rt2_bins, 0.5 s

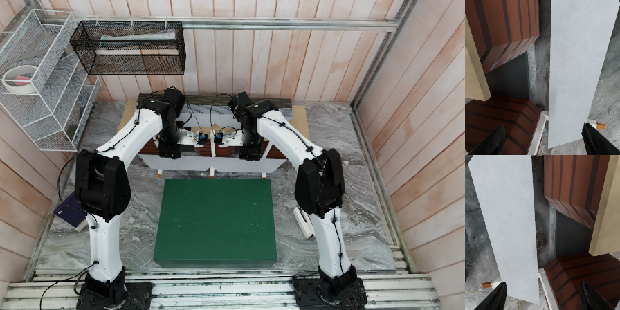R 432 -90 119, 25 0 -97, 97 -7 25, 74. L 448 163 116, 25 0 -97, -97 6 -25, 74. Camera -123 -11 898, 56 -2 -83, -2 -100 1

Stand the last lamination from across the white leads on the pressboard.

0 130 129 120 129 141 127 48 129 128 120 129 141 129 49
